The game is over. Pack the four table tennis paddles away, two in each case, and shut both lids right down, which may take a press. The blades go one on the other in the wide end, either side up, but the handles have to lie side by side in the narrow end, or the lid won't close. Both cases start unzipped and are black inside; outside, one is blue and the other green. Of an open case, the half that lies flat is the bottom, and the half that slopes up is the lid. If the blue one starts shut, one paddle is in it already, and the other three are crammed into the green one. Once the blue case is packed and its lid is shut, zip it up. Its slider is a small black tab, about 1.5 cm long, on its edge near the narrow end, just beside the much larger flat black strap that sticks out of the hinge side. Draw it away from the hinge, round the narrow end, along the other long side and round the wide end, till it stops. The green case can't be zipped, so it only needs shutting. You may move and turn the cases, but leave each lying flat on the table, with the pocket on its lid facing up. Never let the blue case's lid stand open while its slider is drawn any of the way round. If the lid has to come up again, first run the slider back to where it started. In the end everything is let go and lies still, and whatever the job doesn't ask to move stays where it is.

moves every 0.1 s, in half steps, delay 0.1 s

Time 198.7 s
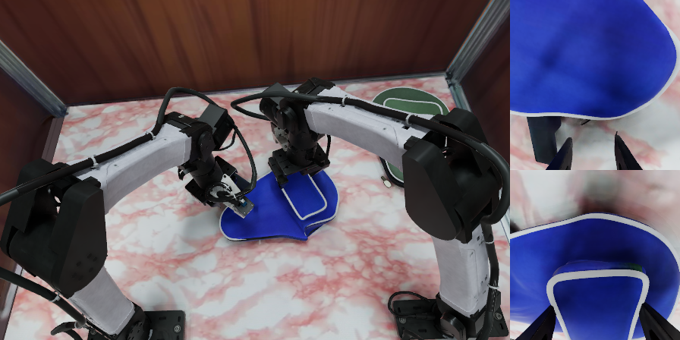C563 R511669325492599487591512541072 L468671317512599490434500425037

R504538494496500494490
R506538492496500494490
R506538492496500494490
R506536492496500494490
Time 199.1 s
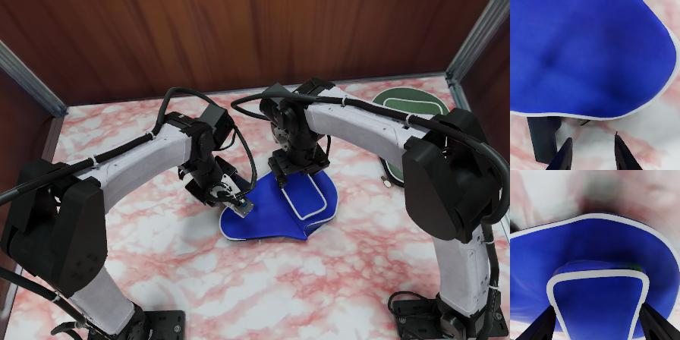C563 R510669325492599488591512541072 L468671317512599490434500425037

R506536492496500494490
R506536492496500494490
R506536492496500494490
R506536492496500494490
R506536492496500494490
R506536492496500494490
R506536492496500494490
R506536492496500494490
R506536492496500494490
R506536492496500494490 L498514500
R506536492496500494490 L498526502
R506536492496500494490 L498534496
R506536492496500494490 L495540486
R506536492496500494490 L495538476
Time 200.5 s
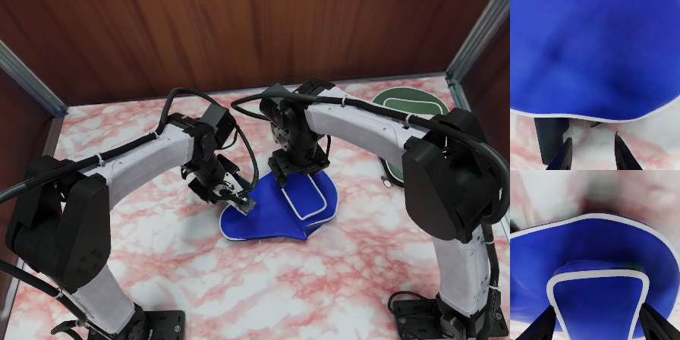C563 R510669325492599488591512541072 L469674320513599493434503425037

R506536492496500494490 L495536472494500504500
R506536492496500494490 L495526474
R506536492496500494490 L495518476494500502500
R506536492496500494490 L495514476494502502500
